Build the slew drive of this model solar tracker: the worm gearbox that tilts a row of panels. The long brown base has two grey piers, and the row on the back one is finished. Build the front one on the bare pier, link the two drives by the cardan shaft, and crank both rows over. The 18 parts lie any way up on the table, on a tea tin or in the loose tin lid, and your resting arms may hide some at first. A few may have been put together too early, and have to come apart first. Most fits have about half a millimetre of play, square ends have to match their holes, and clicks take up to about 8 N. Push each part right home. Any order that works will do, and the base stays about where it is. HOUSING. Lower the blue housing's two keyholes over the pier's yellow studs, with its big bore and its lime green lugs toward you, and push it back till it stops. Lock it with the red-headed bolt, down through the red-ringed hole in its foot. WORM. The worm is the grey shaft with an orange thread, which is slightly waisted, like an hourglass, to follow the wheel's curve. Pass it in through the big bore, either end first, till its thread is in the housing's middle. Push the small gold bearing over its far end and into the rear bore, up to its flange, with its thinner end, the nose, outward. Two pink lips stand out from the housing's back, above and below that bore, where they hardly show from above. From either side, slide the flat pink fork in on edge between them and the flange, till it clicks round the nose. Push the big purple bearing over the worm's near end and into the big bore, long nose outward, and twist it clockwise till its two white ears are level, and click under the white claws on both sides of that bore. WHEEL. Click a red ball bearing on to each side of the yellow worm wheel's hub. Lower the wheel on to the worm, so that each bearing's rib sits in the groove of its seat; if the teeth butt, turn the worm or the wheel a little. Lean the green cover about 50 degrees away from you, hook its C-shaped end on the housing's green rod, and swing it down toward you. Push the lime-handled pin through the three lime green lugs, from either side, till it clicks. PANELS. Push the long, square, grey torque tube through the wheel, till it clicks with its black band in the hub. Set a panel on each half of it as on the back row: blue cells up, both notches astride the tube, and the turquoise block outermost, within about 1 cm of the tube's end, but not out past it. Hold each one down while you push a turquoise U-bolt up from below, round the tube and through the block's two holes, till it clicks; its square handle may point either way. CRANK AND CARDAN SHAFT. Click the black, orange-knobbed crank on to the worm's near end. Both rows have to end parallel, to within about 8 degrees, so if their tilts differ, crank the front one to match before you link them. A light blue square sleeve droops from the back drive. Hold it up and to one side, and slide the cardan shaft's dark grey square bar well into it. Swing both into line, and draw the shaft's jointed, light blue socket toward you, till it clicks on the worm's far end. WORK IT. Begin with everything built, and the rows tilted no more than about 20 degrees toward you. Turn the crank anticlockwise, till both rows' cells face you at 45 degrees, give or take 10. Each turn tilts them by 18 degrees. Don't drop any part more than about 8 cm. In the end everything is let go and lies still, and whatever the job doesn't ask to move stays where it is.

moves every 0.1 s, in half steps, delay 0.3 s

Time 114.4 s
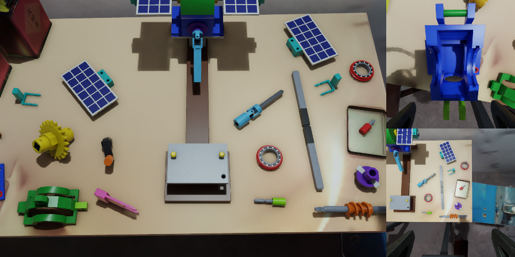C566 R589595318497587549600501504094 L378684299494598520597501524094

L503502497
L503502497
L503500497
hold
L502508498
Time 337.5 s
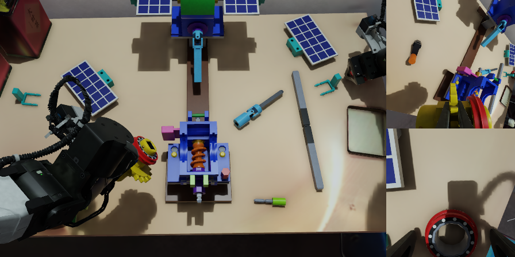C566 R611711387487593534594501534080 L470660313514578561575451545010

R502498500500500500460
R502498500500500500460
hold
hold
hold
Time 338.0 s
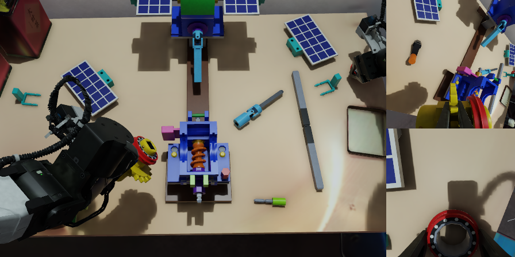C566 R611711387487593534594501534061 L470660313514578561575451545010

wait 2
L509492506492500498491
L520484513483498494491
L533472518472496489491
L543466526466494486491
L540476521456490486491
L533488509446488486491
L529498500440488486491
L528502496438486486491
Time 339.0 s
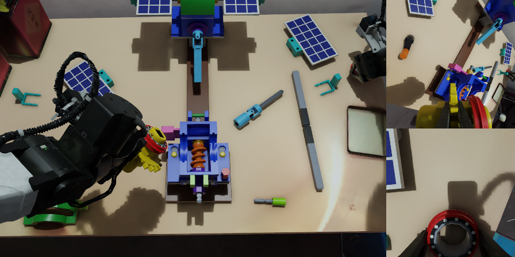C566 R611711387487593534594501534061 L475654316517582555571451550010

L526506494438484484491
L525510489436484483491
L523512489436482483491
L523512489436480483491
L523512489437478482491
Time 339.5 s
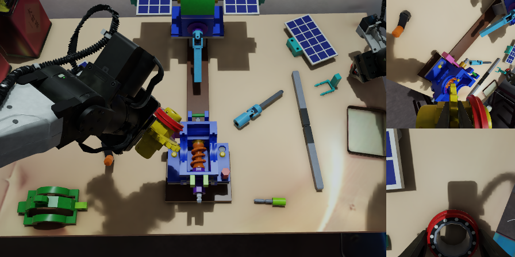C566 R611711387487593534594501534061 L482650321522592532562462569010

L521514488435478481491
L519516488435476481491
L519516488435476481491
L520520486435474481491
L518520486433474481491
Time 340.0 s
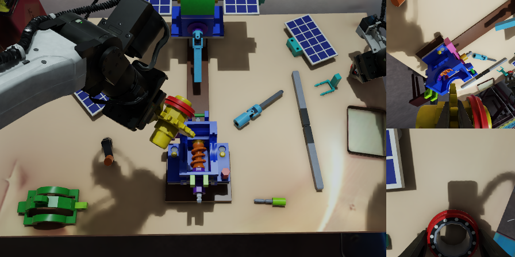C566 R611711387487593534594501534061 L487651325529595508549478585010

L516524485435472481491
L514524485435472481491
L512524482438474482491
L512524482440476482491
R500486500 L507514477452482487491
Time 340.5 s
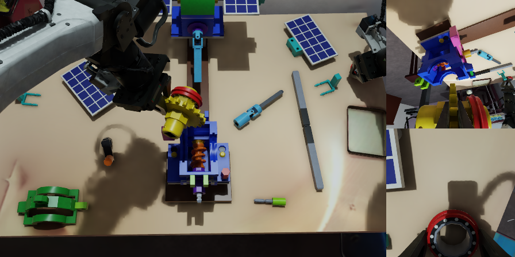C566 R611711387487593534594501534061 L490655329538592487534499594010

R500470500 L506506475461488489491
R500446500 L502498474469492491491
R499420504 L503498476473494492491
R494390509507496495490 L501500478475496494491
R490364518514492491490 L501500480475496494491
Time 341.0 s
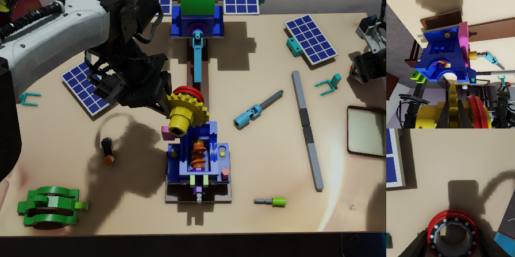C566 R611711387487593533594501534061 L492658330545586476525514596010

R490364524519490490490 L499502479479496495491
R482364525520488486490 L497502479482498496491
R476376517520486484490 L498500481488498499491
R473382510518484484490 L499500487492500500491
R485404513516488483490 L500502492
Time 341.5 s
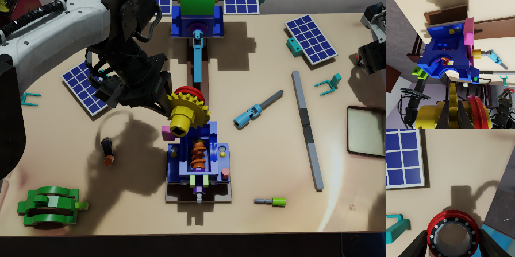C566 R610699387487593535593499536061 L492658329547583471523520595010

R490394518520488482490 L501504496
R489388512523488479490
R488382508524488477490
R492388517525490479490
R494394519525492479490
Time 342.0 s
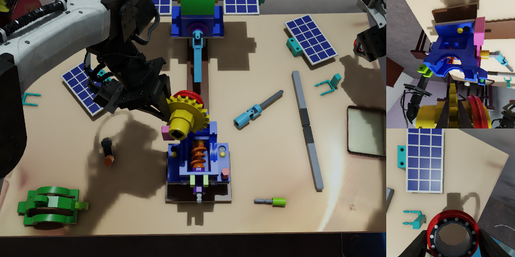C566 R604686387487591539589494545061 L492658327548581467523525594010

R497410512523494481490
R497420503519496480490
R497422505519496482490
R500422510519498482490
R502426511520498484490
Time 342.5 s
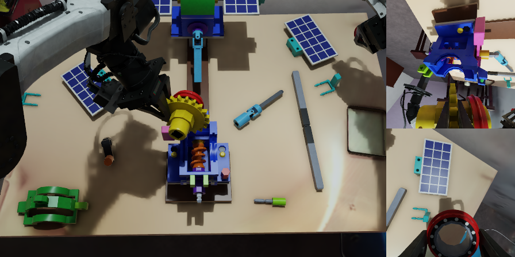C566 R600674387488589544585486551061 L492658327548581467523525594010

R504430509518500484490
R505434507518500486490
R504434509518500486490
R504432509518500486490
R506436512518500486490
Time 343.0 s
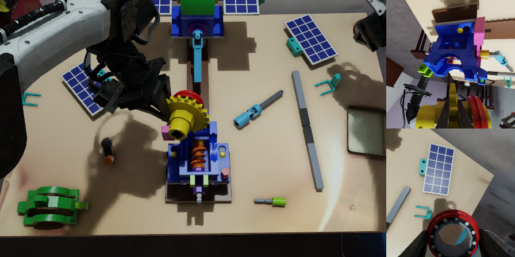C566 R597669386490588546582482554061 L492658327548581467523525594010

R508440512517502487490
R508446512515502487490
R510450510515504489490
R510450510515504489490
R510450510515504489490
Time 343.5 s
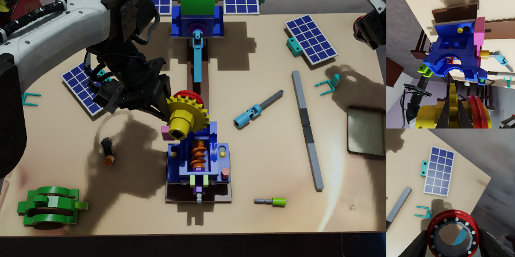C566 R596667386490588547581479555061 L492658327548581467523525594010

R508452512514502491490
R506462512512502492490
R505482507507502495490
hold
R501512496
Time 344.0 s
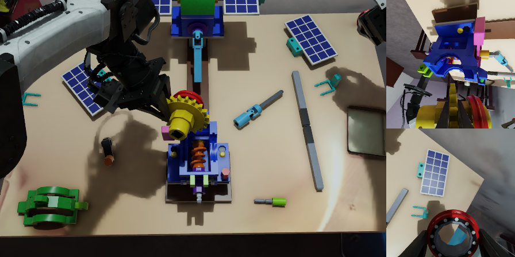C566 R597662387494586551580474553061 L492658327548581467523525594010

R501510496
R498506498
R500506500
R498504500
R500504500
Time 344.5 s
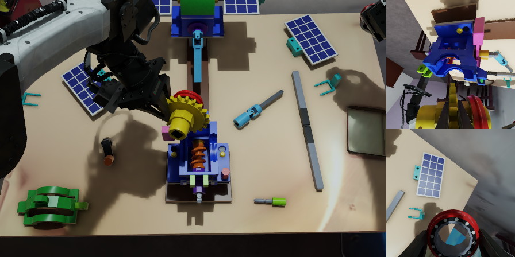C566 R598660387496584553580471552061 L492658327548582467523525594010

R498504500
R500504500
R500504500
R475476476500492490490
R449446452504484480490
R437440432504482474490
R438428437507482469490
R455438445509486469490
R484466462505492477490
R492490453499496475490
R490500444496496472490
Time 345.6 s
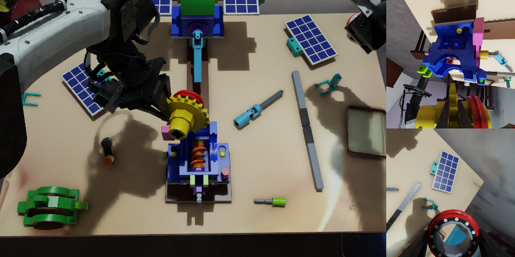C566 R586654376499585552571464560061 L492658327548582467523524594010

R484502425493496468490
R483490449497494477490
R489490450498496475490
R495498441496496472490
R493508421491496465490
